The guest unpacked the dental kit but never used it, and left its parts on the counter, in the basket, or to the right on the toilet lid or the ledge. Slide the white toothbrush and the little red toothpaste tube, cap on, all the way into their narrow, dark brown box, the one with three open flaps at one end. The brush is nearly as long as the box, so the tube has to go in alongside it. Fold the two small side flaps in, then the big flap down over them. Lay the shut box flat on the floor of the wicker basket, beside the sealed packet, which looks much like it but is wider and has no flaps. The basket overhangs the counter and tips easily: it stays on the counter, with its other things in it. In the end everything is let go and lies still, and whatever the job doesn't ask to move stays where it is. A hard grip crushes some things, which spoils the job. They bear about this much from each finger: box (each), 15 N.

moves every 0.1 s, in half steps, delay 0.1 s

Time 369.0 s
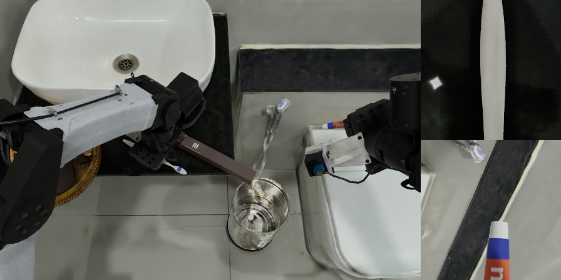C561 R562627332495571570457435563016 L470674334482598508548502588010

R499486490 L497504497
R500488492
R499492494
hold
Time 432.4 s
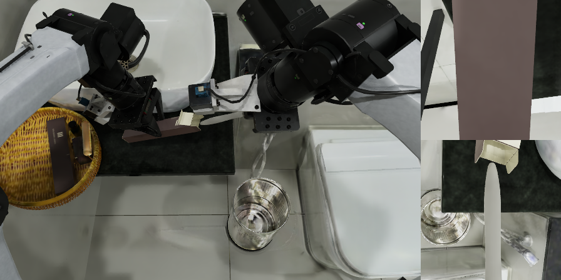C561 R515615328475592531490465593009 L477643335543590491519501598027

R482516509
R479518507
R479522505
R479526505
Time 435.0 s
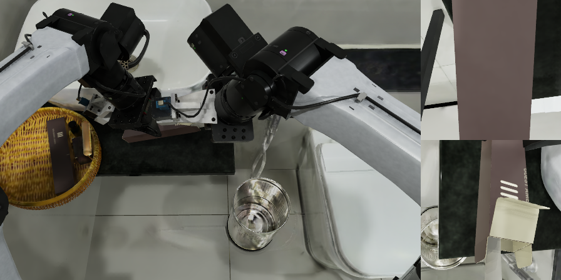C561 R500627331473591531491466594009 L477643335543590491519501598027

R490506511
R490504509
R488506509
R486506510
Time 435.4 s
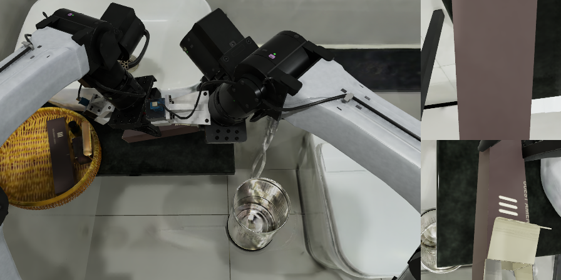C561 R498628331473591531492466594009 L477643335543590491519501598027

R486506510
R492502510
R496498507
R496498507
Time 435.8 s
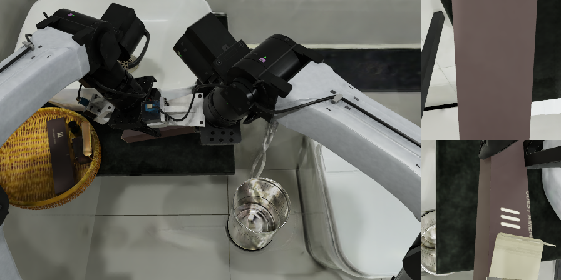C561 R496630331473591531492466594009 L476643335542590491519501598027

R496496507
R496496507
R496496507
R498496507
R497498505 L503498497
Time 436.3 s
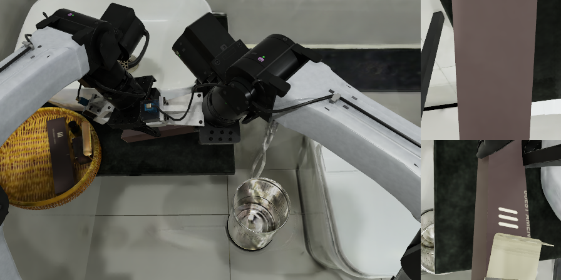C561 R496630332474591532492465593009 L476643335542590491519501598027

R499498502 L503498497
R499498502 L503498497
L503498497
R499498502 L503498497
L503498497
L503498497
L503500497
L503498497
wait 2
R498498500500500502514
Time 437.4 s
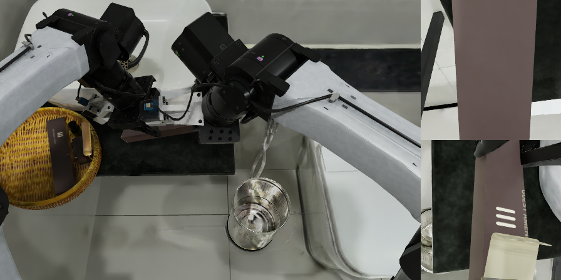C561 R496630332474591532492465593009 L476643335542590491519501598027

R498498500500500502509
hold
L502498501
L502498501
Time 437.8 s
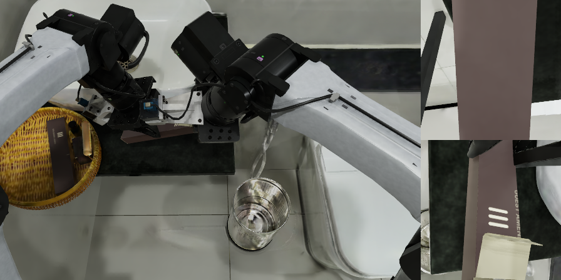C561 R496630333474591533492464593018 L476643335542590490519502598027

L502498501
L502498501
R506486492 L502498501
R514474488
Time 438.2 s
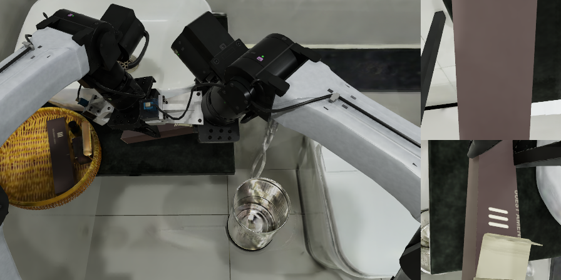C561 R496630333474591533492464593018 L476643335542590490519502598027

R525458483
R533442477
R546426472 L497500503
R560412466 L491500504
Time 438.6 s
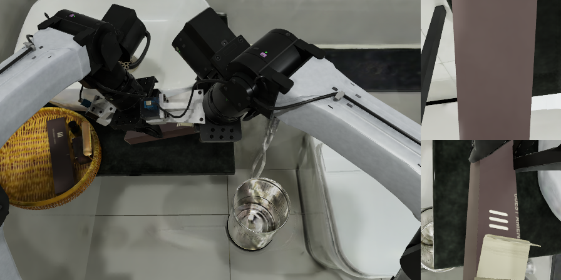C561 R497627331474591532492465593018 L478643334545589489520502598027

R576406464 L486502503500496498500
R583410462 L486502503498496490500
R570438466499500494500 L490502502496498474500
R552466470498498490500 L491500504492498461500
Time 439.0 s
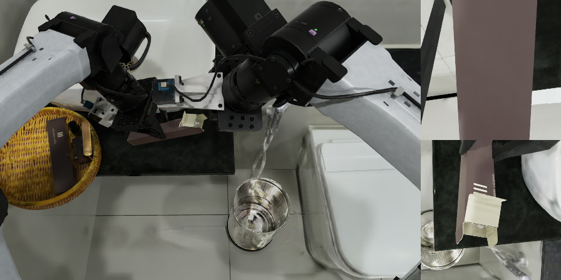C561 R503614329470589534494463593018 L479643333548587489520502598027

R537488476496498491500 L494498508492498452500
R530494482498498490500 L500494506493500448500
R527492485498500492500 L505490505496502462500
R526492487499500494500 L507490504500504475500
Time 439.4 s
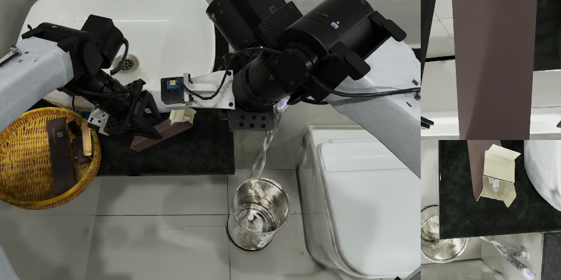C561 R506612327472590533493464593018 L477643334565575485518504598027

R522490490 L505492505503502489500
R517488494 L501498504
R508502500501504510500 L496508507512500514500
R498520507500508523500 L492514508520500528500
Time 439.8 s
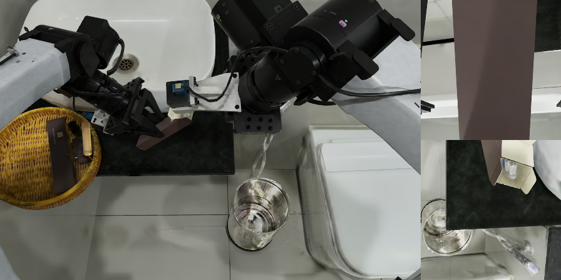C561 R508611326473591531492466594018 L478642334570570486519501598027

R490538511496512532500 L486516512527498541500
R475542517495514538500 L486518516531496548500
R466526519498510533500 L484518517524494537500
R462520520499510535500 L477516522524490537500
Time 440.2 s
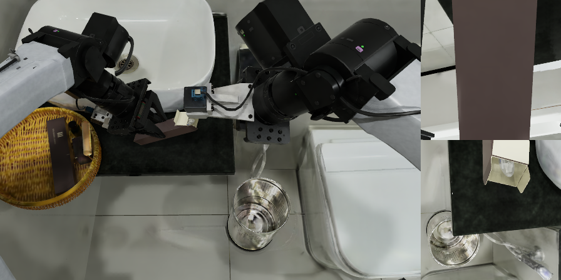C561 R511617325467589531500468595018 L479643334559580493522492597027

R464516520499510535500 L474514527523488535500
R471520516498510533500 L476510527523488535500
R473510515499508527500 L481506523519492526500
R473506515500506525500 L481506521516490523500
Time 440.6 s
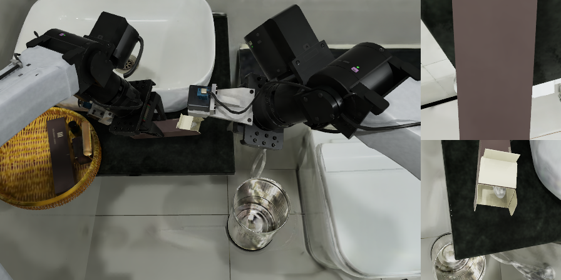C561 R509621327458585531508469595018 L478644336548588502522486597027

R474508513498506523500 L479506522516490523500
R480516511498508523500 L481502521519490524500
R482516509496508524500 L483500521520492524500
R480514509498508523500 L483498523520490524500
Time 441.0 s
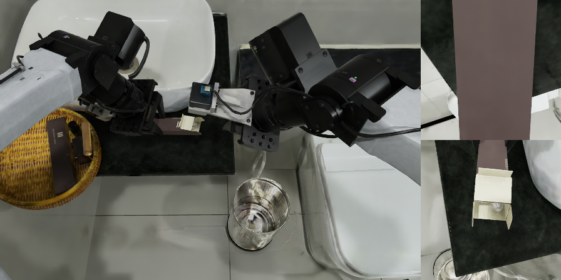C561 R507623328452582532513471595018 L477644337541591509521481596027

R480506509499506519500 L483500521517492518500
R482502509500504515500 L484502518512492514500
R485500508499502513500 L484504517509492510500
R489502505499502511500 L487502514506494509500
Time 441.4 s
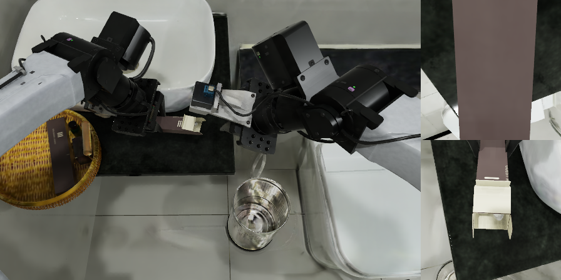C561 R506624328448579533517472594018 L477643338536592514522477595027

R491506504498502509500 L486502512506494507500
R490506502498502507500 L488502511506494507500
R492504502 L490502511505496505500
R494502501 L494500508503496505500
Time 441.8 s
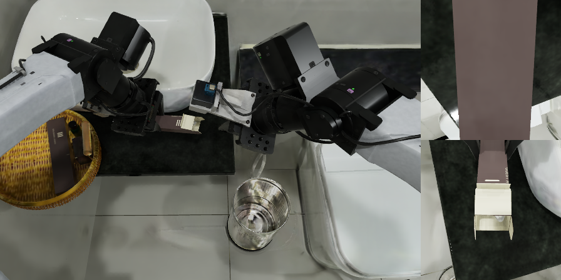C561 R505624329446578533518473594018 L476644339533593516520476595027

R496502501 L497500505
hold
hold
hold
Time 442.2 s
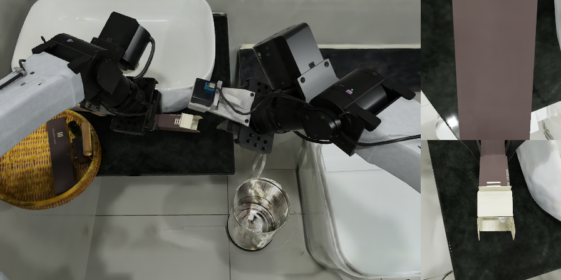C561 R505624329445577533519473594018 L475644340532593518519475595027

hold
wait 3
R490518509500500500523
R477532516500500500523
R469544522500500500512
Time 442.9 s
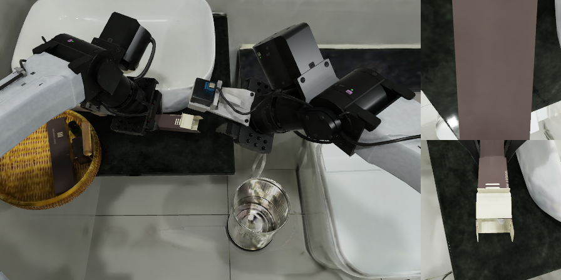C561 R505624329445576533519473594035 L475644340532593518519475595027

R467550525
R470544520
R477526514
R480520511
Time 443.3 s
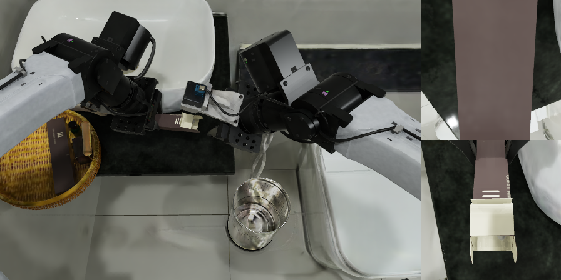C561 R501630332445577533519474595041 L475644340532593518519475595027

R480520511
R480524511
R482526509
R482522511
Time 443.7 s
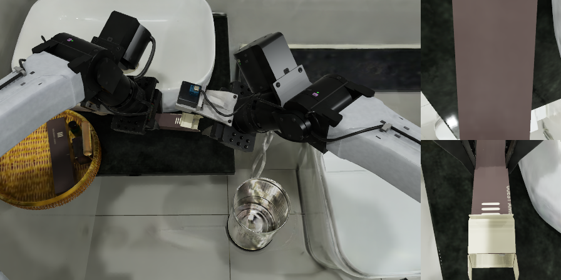C561 R499632333444576533519474595041 L475644340532593518519475595027

R482518511
R480518511
R484514510
R488508509
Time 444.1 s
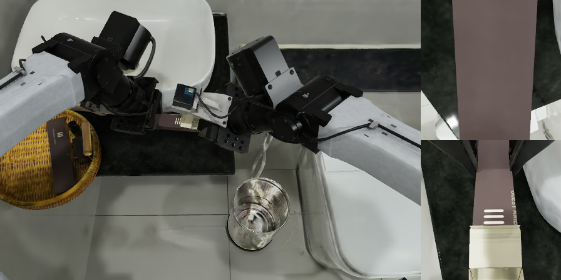C561 R497634334444577532519474595041 L475644340532593518519475595027

R492502508
R492502508
R494500508
R496498507
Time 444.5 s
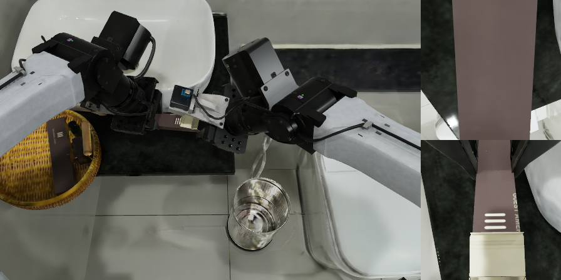C561 R496635334445577533519474595041 L475644340532593518519475595027

R497496505
R499496502
hold
hold
